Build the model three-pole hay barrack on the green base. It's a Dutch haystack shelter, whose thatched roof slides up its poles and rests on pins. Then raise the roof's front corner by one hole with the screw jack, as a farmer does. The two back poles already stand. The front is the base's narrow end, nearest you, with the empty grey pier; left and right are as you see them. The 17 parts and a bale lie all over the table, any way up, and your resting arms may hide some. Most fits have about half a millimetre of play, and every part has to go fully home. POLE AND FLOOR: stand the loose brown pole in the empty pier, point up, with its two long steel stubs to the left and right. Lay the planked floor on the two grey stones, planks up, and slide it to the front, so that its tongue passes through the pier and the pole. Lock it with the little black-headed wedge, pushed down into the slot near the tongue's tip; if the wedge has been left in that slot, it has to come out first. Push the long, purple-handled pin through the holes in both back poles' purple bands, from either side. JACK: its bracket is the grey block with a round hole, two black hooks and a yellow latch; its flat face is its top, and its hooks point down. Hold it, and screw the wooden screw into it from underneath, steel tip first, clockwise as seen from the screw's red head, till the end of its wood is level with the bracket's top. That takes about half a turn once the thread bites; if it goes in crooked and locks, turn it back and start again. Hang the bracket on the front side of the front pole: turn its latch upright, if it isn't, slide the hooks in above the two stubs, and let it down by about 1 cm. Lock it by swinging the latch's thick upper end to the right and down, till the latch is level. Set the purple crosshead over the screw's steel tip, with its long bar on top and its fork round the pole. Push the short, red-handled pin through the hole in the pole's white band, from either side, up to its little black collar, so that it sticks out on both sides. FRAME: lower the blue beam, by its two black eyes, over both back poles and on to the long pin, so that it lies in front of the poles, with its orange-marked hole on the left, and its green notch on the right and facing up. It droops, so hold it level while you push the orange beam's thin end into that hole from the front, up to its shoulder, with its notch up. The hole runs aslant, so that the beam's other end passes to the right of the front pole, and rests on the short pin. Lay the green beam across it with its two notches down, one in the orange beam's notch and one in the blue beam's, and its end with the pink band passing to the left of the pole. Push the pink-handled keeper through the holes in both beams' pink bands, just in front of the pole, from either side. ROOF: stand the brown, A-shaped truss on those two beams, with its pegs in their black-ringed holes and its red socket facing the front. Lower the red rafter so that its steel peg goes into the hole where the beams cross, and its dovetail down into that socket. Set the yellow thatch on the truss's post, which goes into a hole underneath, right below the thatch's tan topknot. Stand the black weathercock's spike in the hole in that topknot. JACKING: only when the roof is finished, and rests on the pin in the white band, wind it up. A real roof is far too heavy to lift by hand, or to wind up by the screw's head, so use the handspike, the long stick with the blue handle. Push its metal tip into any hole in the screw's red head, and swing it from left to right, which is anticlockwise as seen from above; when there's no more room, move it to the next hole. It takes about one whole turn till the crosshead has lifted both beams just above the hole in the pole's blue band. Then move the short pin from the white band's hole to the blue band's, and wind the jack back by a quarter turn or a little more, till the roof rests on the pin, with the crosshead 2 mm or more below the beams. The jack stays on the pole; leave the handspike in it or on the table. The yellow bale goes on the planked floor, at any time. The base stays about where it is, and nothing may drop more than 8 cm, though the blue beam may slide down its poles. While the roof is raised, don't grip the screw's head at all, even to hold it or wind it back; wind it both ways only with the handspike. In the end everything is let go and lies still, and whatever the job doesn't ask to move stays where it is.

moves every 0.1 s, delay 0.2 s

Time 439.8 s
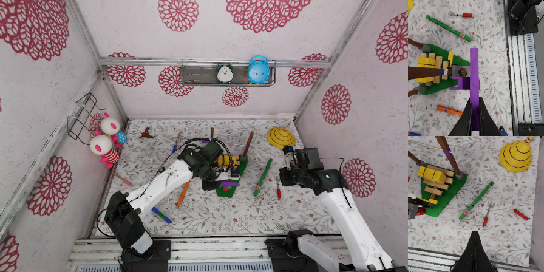C552 R586678340493586550599499515000 L522682331547588499493502400012

L507510510498503498490
L505509506497502498490
L505509502496503498490
L505508500496503498490
L505508499496503498490
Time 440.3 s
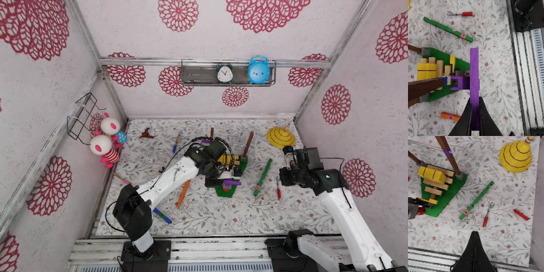C552 R586678340493586550599499515000 L524685335547588499489504401012

L505508499496503498490
L505507499496503498490
L504506499497502498490
L503503499
L502500499
